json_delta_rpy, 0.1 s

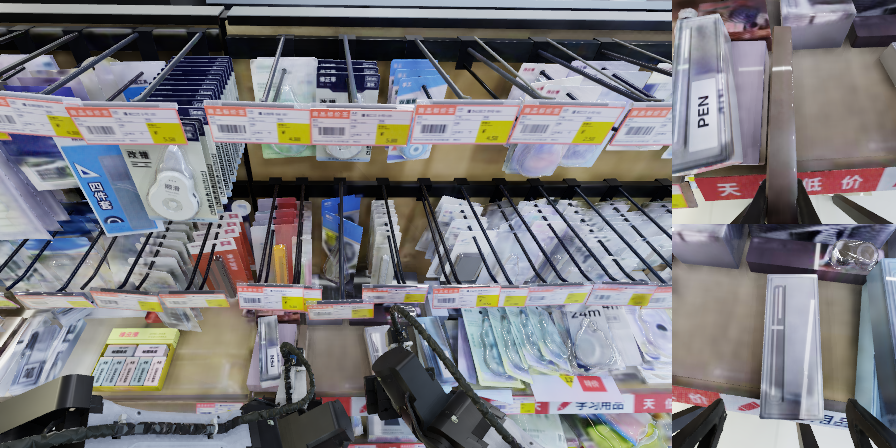R 191 -146 65, 64 9 -76, 11 -99 -2, 87. L 179 35 55, 73 -5 -68, -8 -100 -1, 17. Camera -94 -14 749, 72 -5 -69, -5 -100 1

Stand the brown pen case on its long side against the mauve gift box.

{"right": {"position": {"x": -0.8, "y": -0.2, "z": -0.5}, "grip": 0.94}, "left": {"position": {"x": 0.4, "y": 0.3, "z": 0.3}, "rotation": {"roll": 0.3, "pitch": 0.0, "yaw": 0.0}, "grip": 0.01}}
